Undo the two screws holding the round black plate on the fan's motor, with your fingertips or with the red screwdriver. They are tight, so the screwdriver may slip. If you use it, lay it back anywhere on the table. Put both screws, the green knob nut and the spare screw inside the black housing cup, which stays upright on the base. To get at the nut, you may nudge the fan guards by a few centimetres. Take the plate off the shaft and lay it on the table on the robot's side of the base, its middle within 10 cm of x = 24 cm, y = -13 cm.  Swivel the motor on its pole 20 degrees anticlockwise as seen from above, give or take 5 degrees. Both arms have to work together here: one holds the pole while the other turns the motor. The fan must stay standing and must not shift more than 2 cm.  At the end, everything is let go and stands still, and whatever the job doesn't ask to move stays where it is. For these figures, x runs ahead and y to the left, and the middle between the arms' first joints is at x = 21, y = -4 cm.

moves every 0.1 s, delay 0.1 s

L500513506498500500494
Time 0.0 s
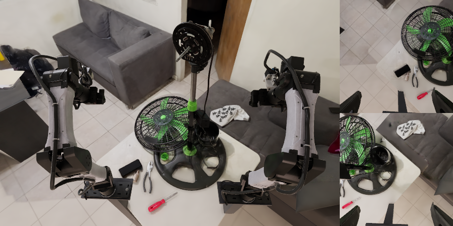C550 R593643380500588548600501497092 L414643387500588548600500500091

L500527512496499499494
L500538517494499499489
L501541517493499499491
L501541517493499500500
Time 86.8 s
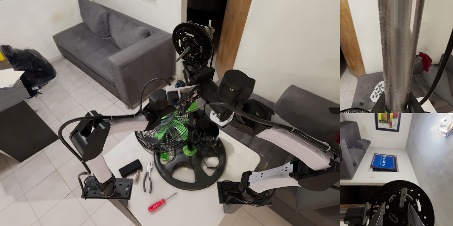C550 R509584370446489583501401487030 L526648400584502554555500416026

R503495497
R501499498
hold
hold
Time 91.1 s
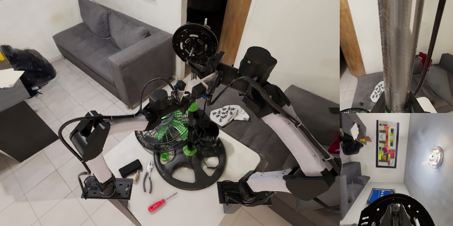C550 R511581373413490549505401489009 L526648400584502554554500416026

R510499497496503502492
R510499497496503502492
R510499497497503503492
R510499497497504503492
R510499497496504502492
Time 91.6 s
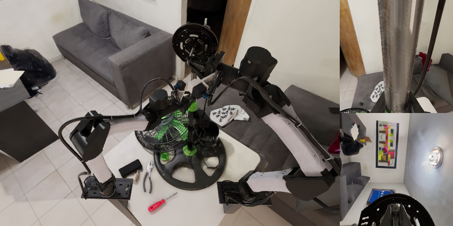C550 R511581373413490549505401489009 L526648400584502554554500416026

R510499497496504502492
R510499497496504502492
R510499497496504502492
R512499496496501502492
R515499496496498502492
R514499496496499502492
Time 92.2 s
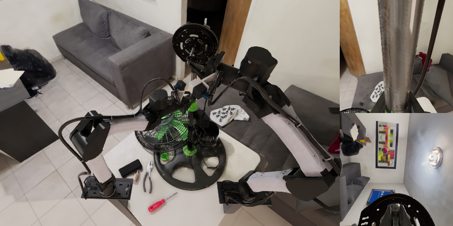C550 R512581372412490546506401489009 L526648400584502554554500416026

R512499496496501502492
R510499497496503502492
R510499498496504502492
R510499497496504502492
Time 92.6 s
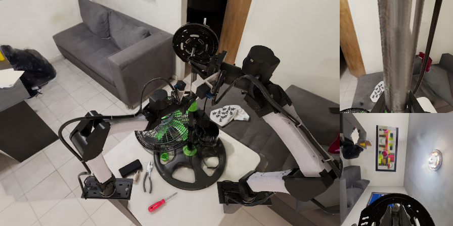C550 R513581372411490545506401489009 L526648400584502554554500416026

R510499497496504502492
R510499498496504502492
R510499498496504502492
R510499498496504502492
R510499498496504502492
R510498497496504502492
R510499498496504502492
R510499498496504502492
R506499499498502501492
R501500500500500500492 L500501500
R501501499500500500518 L500501500500500500525
R501501500500500500518 L500501500500500500525
R514503493500501500513 L493501496501500501515
R524508488 L486501491503500502500
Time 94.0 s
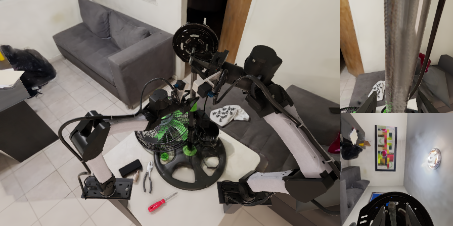C550 R515580372412488546509401490025 L526648400584502554555497416050

R520510492498505503500 L474498484503501501500
R510511497496508508500 L463489479505503499500
R500514507495507506500 L469482483506503498500
R497519516492511507500 L471475485506507496500
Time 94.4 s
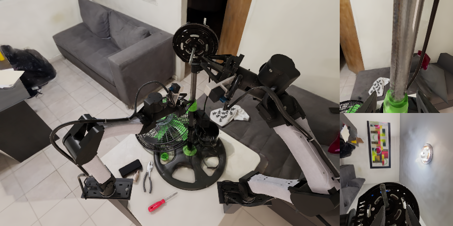C550 R522578367416479549518402490025 L517648396584503555555496416050

R496518519491514510500 L471475485506510495500
R497516516493513508500 L476481487505509496500
R501514517492515510500 L483473490506513494500
R502514518492517512500 L488465495507517492500
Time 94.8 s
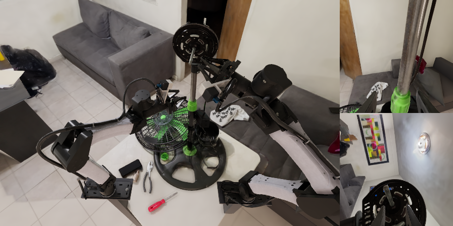C550 R521579368424470558532406493025 L509642396588496548547493412050

R501516516493514508500 L490470496506515494500
R502518519492515508500 L493462496507517493500
R502517518492516510500 L494460498507520493500
R500517515493514508500 L494467499507516494500
